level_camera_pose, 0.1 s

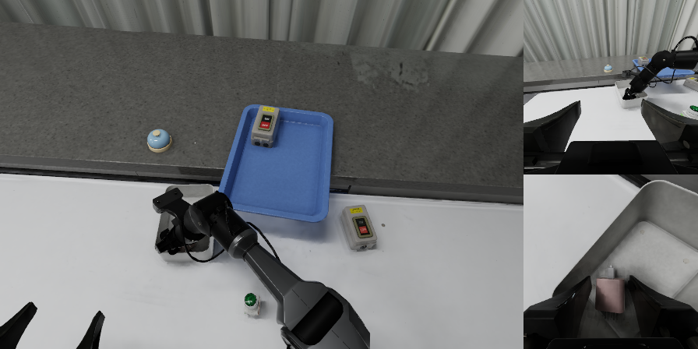R -196 661 291, -47 85 22, 71 22 67, 53. L -300 491 85, 11 23 97, 99 7 -12, 100. Camera 689, 0 82 58, 100 0 0
R451665323453585522571522567053 L425623271511523597599507488100

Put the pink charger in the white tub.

R453650321447580528570523568054 L431603284513530595599503485100
